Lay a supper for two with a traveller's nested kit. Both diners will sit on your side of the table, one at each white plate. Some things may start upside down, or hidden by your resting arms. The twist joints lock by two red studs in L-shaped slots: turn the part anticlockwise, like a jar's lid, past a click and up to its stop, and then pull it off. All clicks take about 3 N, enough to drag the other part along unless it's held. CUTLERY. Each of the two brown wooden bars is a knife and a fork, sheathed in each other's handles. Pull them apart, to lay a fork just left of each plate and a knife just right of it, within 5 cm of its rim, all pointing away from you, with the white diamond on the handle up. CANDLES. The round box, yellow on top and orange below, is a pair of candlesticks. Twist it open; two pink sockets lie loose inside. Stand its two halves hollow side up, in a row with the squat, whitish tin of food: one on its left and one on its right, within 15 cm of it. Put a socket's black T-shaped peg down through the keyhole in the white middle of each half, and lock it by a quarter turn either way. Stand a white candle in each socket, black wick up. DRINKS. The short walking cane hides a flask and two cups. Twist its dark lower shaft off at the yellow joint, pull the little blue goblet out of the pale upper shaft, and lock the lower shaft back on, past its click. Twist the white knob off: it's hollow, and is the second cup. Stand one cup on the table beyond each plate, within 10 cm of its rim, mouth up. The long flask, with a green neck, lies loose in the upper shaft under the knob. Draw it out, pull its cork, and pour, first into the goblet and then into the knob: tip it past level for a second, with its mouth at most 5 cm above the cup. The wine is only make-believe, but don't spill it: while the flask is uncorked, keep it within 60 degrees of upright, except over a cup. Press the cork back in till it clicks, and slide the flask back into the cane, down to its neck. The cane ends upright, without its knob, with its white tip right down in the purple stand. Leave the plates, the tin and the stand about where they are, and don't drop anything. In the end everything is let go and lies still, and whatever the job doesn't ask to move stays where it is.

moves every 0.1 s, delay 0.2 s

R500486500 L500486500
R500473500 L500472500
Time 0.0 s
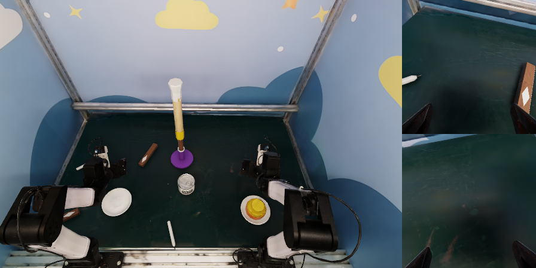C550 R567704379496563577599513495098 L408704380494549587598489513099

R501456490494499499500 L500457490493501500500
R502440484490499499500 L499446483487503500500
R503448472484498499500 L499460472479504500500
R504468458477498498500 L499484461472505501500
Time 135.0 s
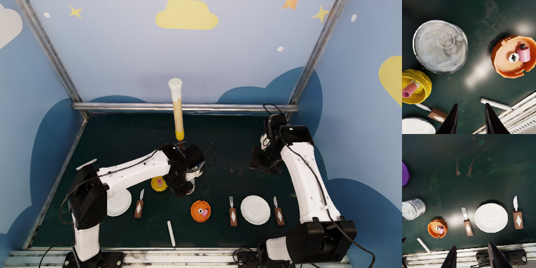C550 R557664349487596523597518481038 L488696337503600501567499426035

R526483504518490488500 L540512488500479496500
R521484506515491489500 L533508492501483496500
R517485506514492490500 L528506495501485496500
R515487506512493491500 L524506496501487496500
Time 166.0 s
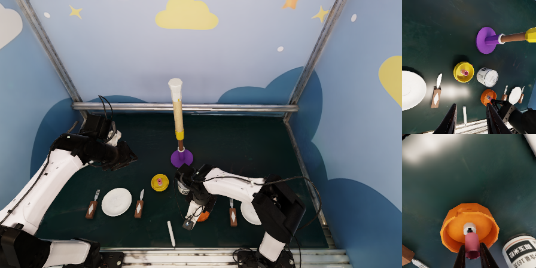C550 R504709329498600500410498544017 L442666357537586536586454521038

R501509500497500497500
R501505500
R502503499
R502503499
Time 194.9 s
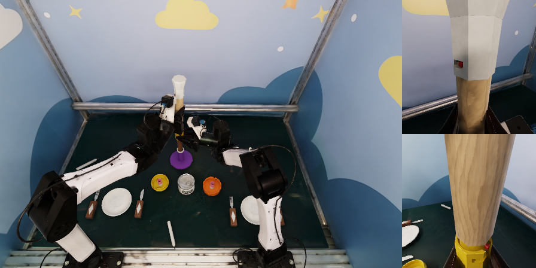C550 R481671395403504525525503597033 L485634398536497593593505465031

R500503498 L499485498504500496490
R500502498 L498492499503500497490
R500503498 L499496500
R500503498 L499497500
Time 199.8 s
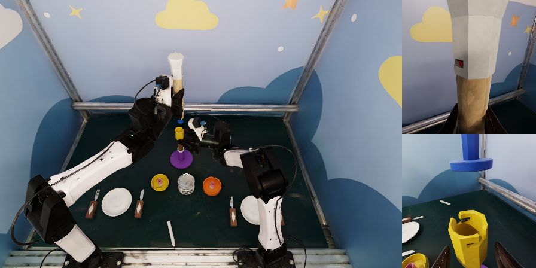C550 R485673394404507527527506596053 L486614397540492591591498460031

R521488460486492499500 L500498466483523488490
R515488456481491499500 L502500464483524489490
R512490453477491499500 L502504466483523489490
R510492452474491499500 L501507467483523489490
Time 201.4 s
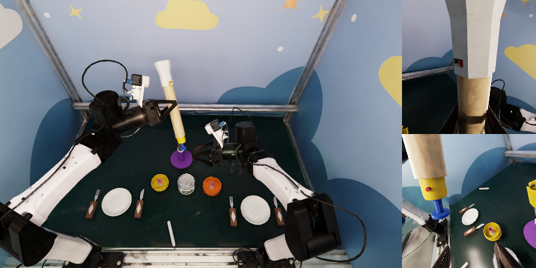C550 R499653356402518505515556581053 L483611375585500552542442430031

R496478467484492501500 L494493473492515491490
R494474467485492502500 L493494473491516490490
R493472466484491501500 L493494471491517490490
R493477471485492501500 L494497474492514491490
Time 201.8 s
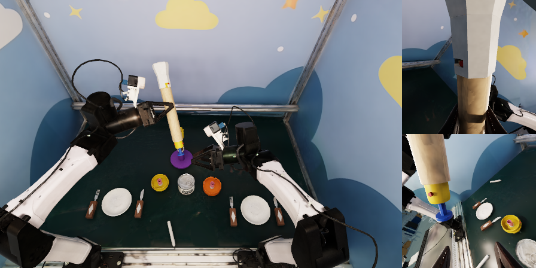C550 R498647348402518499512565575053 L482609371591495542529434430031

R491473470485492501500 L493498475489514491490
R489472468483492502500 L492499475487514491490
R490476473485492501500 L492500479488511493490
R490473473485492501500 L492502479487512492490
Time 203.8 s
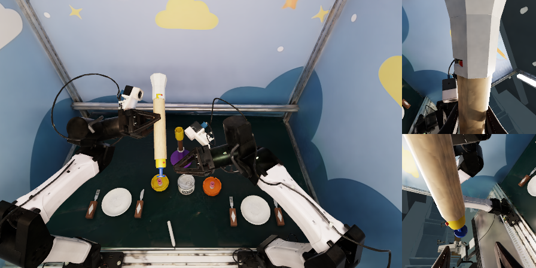C550 R487624325404513476502592538053 L477604353597475506481414452031

R498495497501497502500 L500517510491498502490
R498496497501497502500 L500514509491498502490
R499497498 L500508507494498501490
R499498500 L500504505496499500490
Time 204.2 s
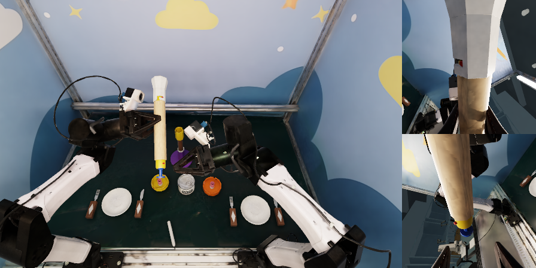C550 R487623324404512475501592539053 L477607354597477507482412457031

L499502503
L499499502
R499502502 L500499502
R499502501
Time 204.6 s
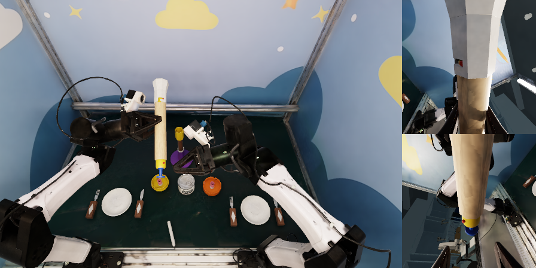C550 R487622323404510473499592540053 L477608355597478509483410460031

hold
hold
hold
hold
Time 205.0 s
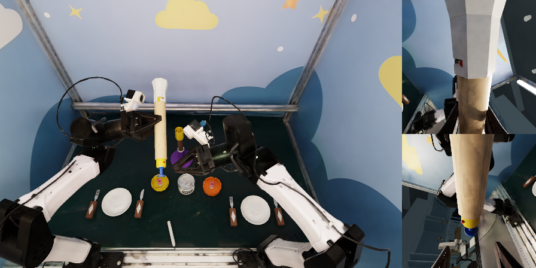C550 R486622324404510473499592540053 L477608355597477509483410460031

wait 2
L500498498
L500498498
R492501499 L500498498
R486501498500501500500 L500498498
R482502499 L500498498
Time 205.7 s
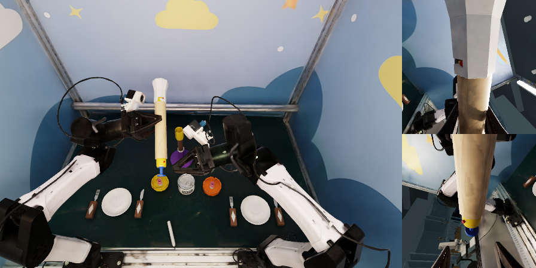C550 R486622323404510473499592540053 L477609355597477510483410460031

R487503503500503500500
R489504504499504499500
R490505504499504499500
R490507502498503499500
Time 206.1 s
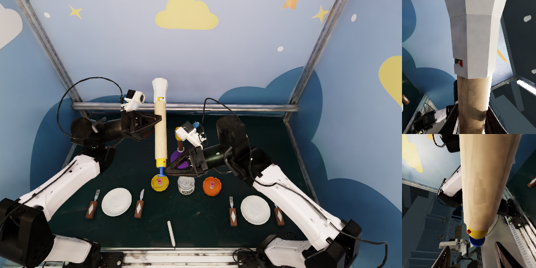C550 R482621321405510472498591540053 L477608355597477509483410460031

R490508502498502499500
R490508503498502499500
R490508502498502499500
R492507502
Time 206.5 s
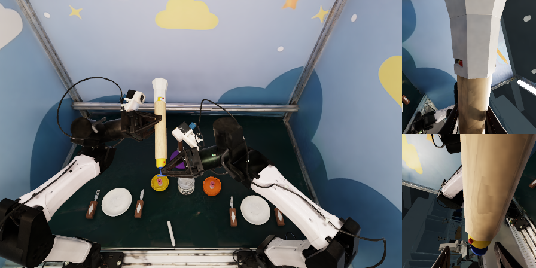C550 R479622320405510472498592539053 L477608355597477509483410460031

R495506503
R497506505
R498506505
R498507504
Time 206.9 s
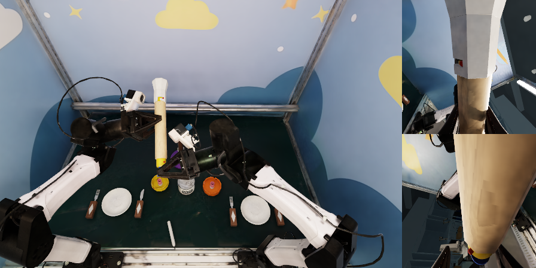C550 R477622320405510472498592539053 L477608355597477509483410460031

R498506504
R499506503
R499504502
R500502501
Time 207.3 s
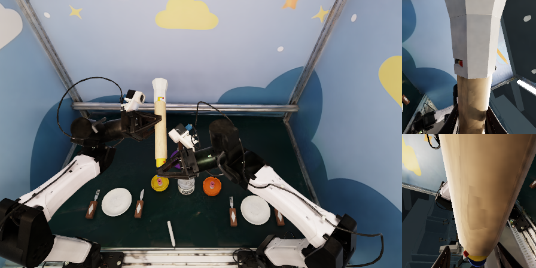C550 R477623321404510473499592538053 L477608355597477509483410460031

hold
hold
R500499500500500500494
R500500500500500500494
R500500500500500500488
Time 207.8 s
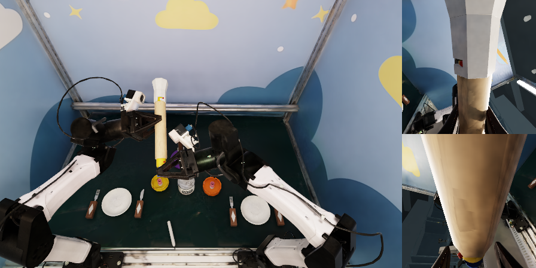C550 R476624321404510473499592538052 L477608355597477509483410460031

R500500500500500500488
R500500500500500500488
R500500500500500500488
R500500500500500500488
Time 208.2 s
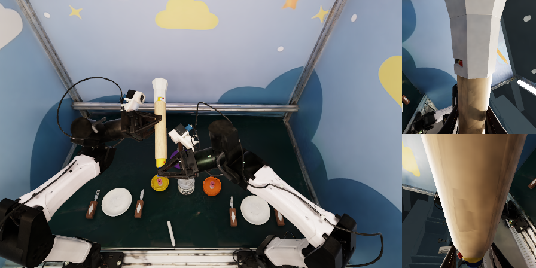C550 R476624321404510473499592538037 L477608355597477509483410460031

R500500500500500500488
R500500500500500500488
R500500500500500500488
R500500500500500500488
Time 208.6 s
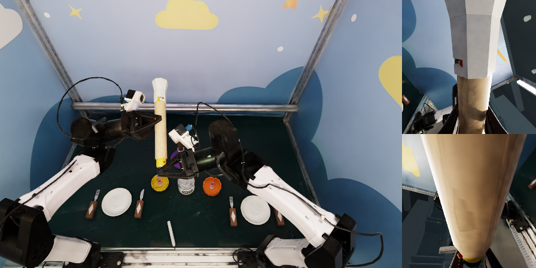C550 R476624321404510473499592538022 L477608355597477509483410460031

R500500500500500500494
R500500500500500500494
R500500500500500500494
R500500500500500500504
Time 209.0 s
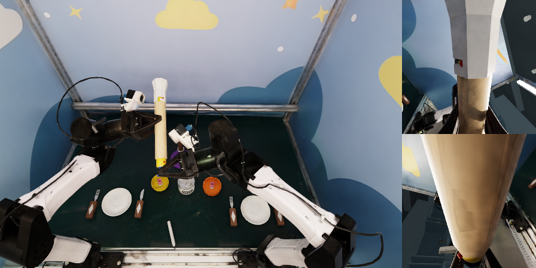C550 R476624321404510473499592538021 L477608355597477509483410460031

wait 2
R500501496
R499503493
R498505486499500501500
R498507481
R500510475 L499499503
R502511474498501499500 L499499504
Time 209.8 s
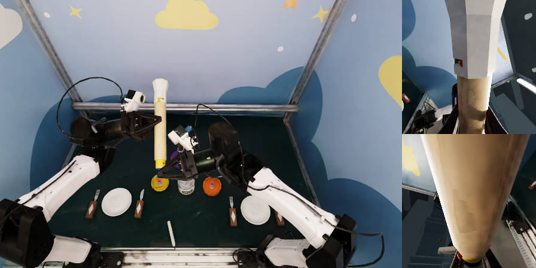C550 R476625319404509474498592539022 L477609354597478508483410460031

R504509476 L500499504
R505507479 L500499503
R506503483
R506498486502503502500
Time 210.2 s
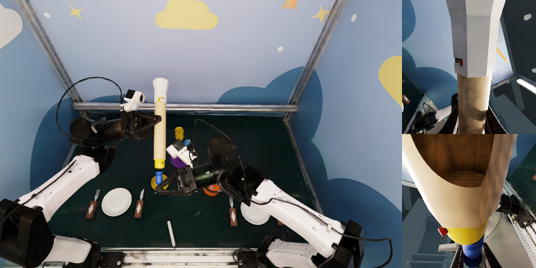C550 R476630311405511472500593537022 L477608355597477509483410459031

R505495491503502502500 L500502500
R504494492503501502500 L501502499
R504495493503501502500 L501502499
R504497490502500502500 L501502499
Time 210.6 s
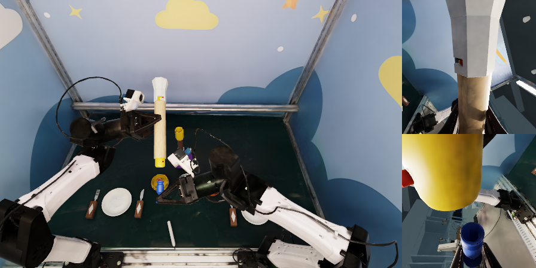C550 R477632306404512473501593537022 L477608355597476510482410460031

R505497489502500502500
R505497489502500502500
R505495493502500502500
R504494495502500502500
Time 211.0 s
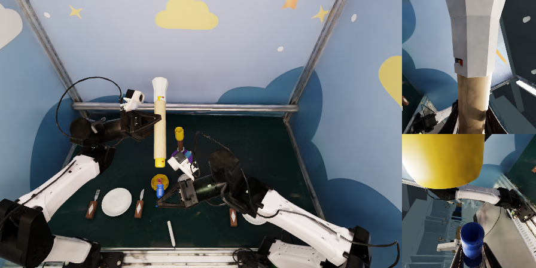C550 R477633304405512473502593537022 L477608355597476510482410460031

R504494497502500502500
R503494498
R503494497
R503494497
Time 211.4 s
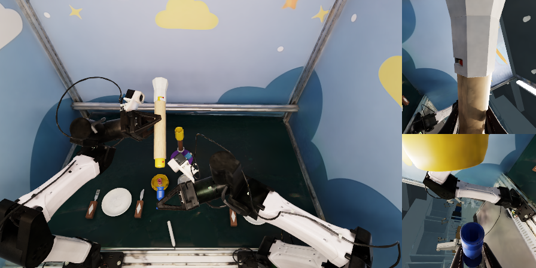C550 R477633303405512473501593537022 L477608355597477510482410460031

R503494498
R503496498
R501498499
hold
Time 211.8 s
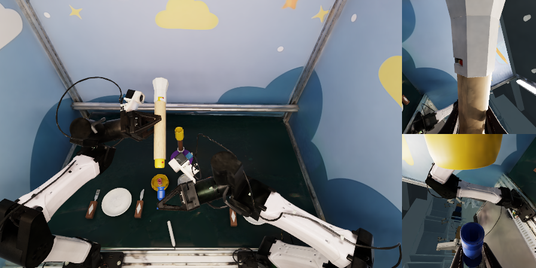C550 R478632302404511473500592538022 L477608355597477509482410460031

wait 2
R507507506503501499500 L501501505502497502490
R514514512506502498500 L501502508504495504490
R523524517508503497500 L502504513504491506490
R529531519508502495500 L502506516504489508490
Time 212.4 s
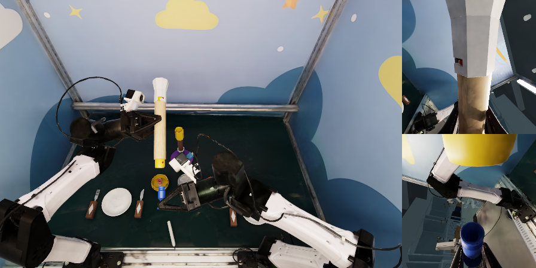C550 R478632303404511474500591540022 L477608355597477510483411458031

R531535517508501494500 L502507517504487508490
R523527509506498494500 L500504513504488506490
R524529506505498494500 L500502511505488507490
R526530507504497494500 L500500511507487508490
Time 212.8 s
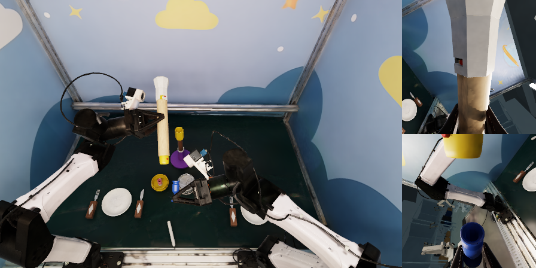C550 R488640312403517482507587550022 L478612361597485518494411455031

R531535511504499494500 L500499512508486508490
R524529505502498495500 L499498508507489507490
R524529503502497495500 L499499508508488507490
R526529505504498496500 L499498509510488508490
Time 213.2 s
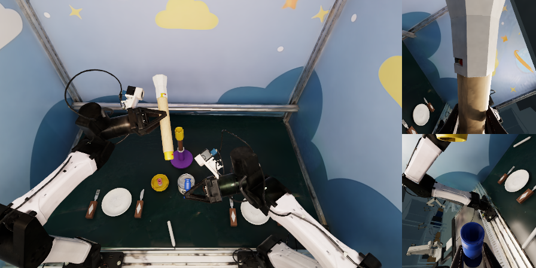C550 R496647317404524487513582556022 L478614366595491529506413452031

R531532512504500496500 L499496509512487509490
R522527505501499497500 L498493505510490507490
R521527505503498497500 L498492505511490507490
R523526508506498498500 L499492505512490508490
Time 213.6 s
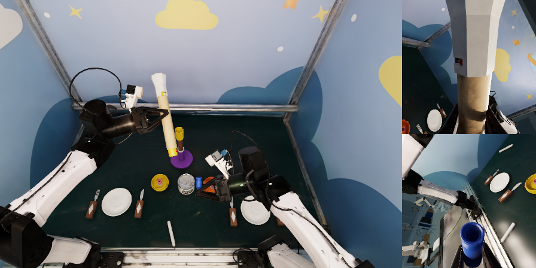C550 R504654323404529494519576562022 L478615370592496539518417448031

R528528516508500498500 L500491506514489509490
R520521509504499499500 L500490503512492506490
R518519507506498500500 L499491504512492507490
R520518510509498501500 L499492505512491507490
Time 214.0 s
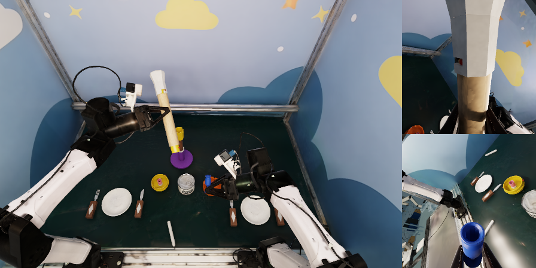C550 R511662329406534500525568569022 L478616373588499547530423444031

R523521515509500500500 L500490506512491507490
R525524517510500500500 L500490507513491508490
R524523516511500500500 L500490508513491508490
R524524516510500500500 L500492510513490508490
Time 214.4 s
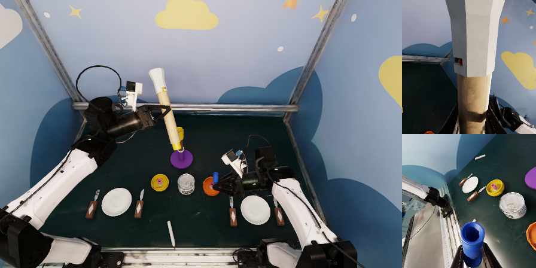C550 R518668335407537507528556578022 L478616376584501555540430441031

R524525516510501500500 L501495511512490508490
R525526516510501500500 L501496512512490509490
R526526517511501500500 L501495512512490509490
R520520513508501500500 L500493509511492507490
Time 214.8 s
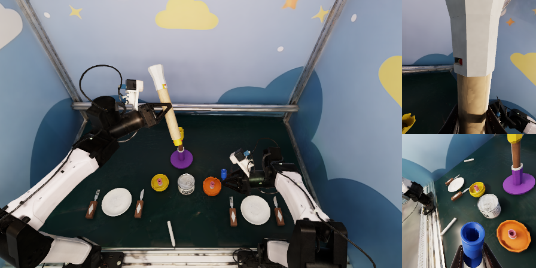C550 R527675343409539515532543585022 L479616379578502563551439439031

R520521513508501500500 L501491508511492506490
R522522515509502500500 L501491509511491507490
R527527519509503500500 L502490510512490507490
R520523513506502501500 L501490508511492506490
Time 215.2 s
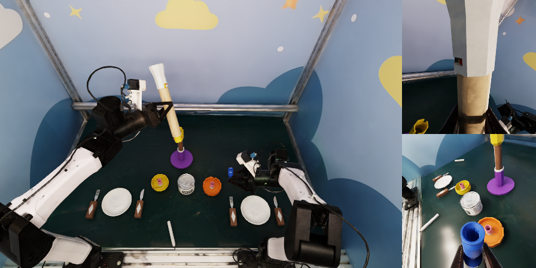C550 R534681350411539523535529589022 L479617382572503569561448440031

R520522512506502501500 L501490508511492506490
R521523513506503500500 L501489508512492506490
R526527516506504501500 L504488509513492507490
R519521510503503502500 L503486506512494505490
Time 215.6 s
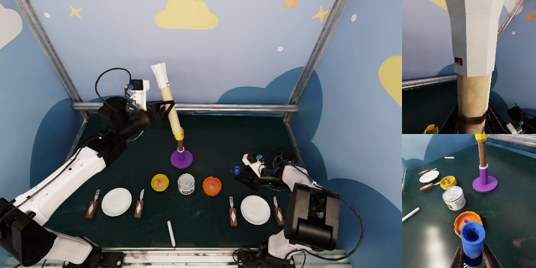C550 R542689356413539530539516591022 L479618385565505575570457442031

R519521511504503502500 L503484507513494504490
R521521513505503501500 L502482507514493504490
R527526517506504502500 L504481508515492505490
R520519512503503503500 L504481505513495503490
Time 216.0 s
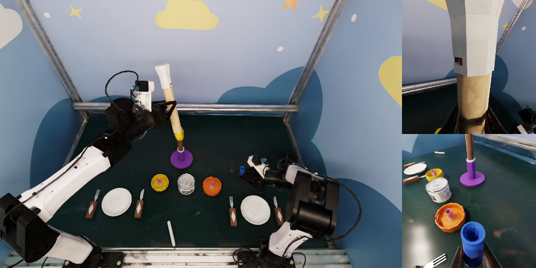C550 R549696361415539536542507591022 L480620388560506580576466445031

R517519512504503503500 L503481507514493504490
R514519510504503503500 L502480509515492505490
R515523509502503504500 L504480509515492505490
R511523506500503505500 L504480510515492505490
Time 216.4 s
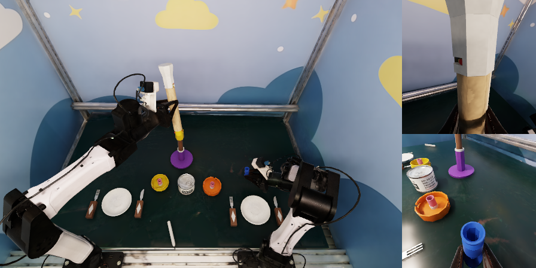C550 R555704366418539541544499590022 L481621391554504584582476448031

R507520503499502506500 L502480509515491504490
R503515501498501506500 L501479508515491504490
R502513499497501507500 L500478506514493503490
R501508498496502507500 L500477503512495501490
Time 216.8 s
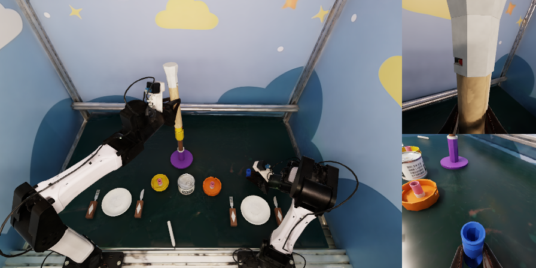C550 R558711368419539543545495589022 L482623394548502588587486453031

R501507497496502508500 L500477503511496500490
R500507496495502508500 L502478502510497500490
R498510494493502509500 L504481502510497500490
R497510493493501509500 L505483502510497501490
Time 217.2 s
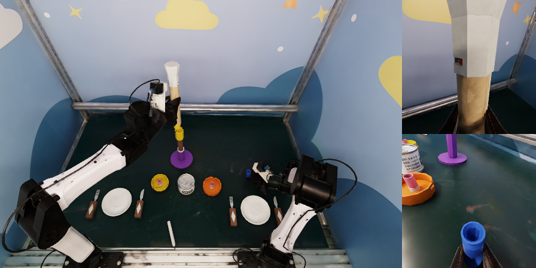C550 R559714369419539544545492589022 L482622396542500591590494458031

R497510492493501509500 L505484503510497501490
R497507492492501509500 L504483501509498500490
R497504492493502509500 L502481499508499498490
R498501493493502509500 L502479498507500497490
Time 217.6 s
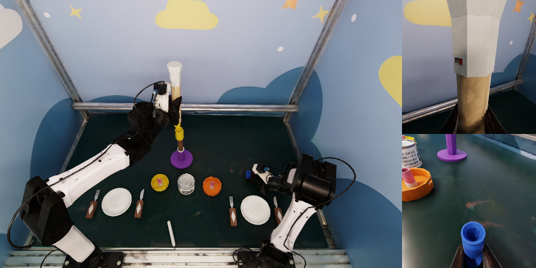C550 R559717369419539544545493589022 L483623398539498592592500461031

R498501493493502509500 L502478497507501496490
R497501492493502509500 L503480497506502496490
R497501492493502509500 L503481497506502497490
R497500493493501508500 L503483497505502497490
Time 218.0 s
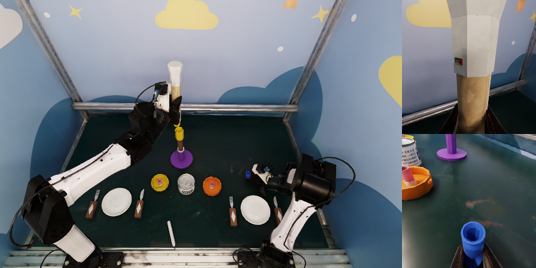C550 R559717369419539544545493589022 L483622398538496592593501462031

R496500494494501507500 L502488497503501498490
R497499495496500505500 L502495498
R498499498498500503500
R499499499
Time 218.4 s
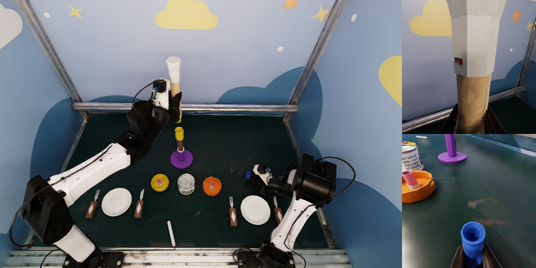C550 R559717368418536544547500588022 L483618398538491592592500462031

L500502500
hold
hold
hold
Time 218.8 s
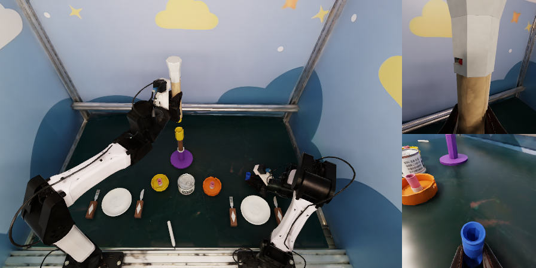C550 R559717367417535543547502588022 L484618398538491592592500462031

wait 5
R501500500500500499530
R501500500500500499530
R501500500500500499519
R500501500
hold
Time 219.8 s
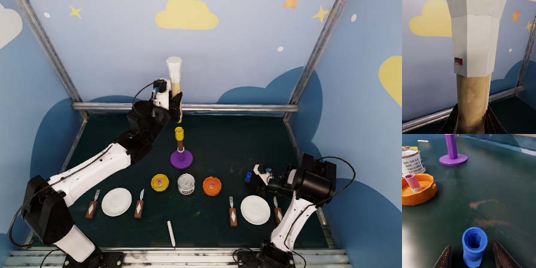C550 R559717367417535543547501588050 L484618398538492592592500462031

hold
R501496499 L500503500
R501491499 L500507500
R503477498 L500512500
R505462498 L500517500501500499490
R505464499 L500517500
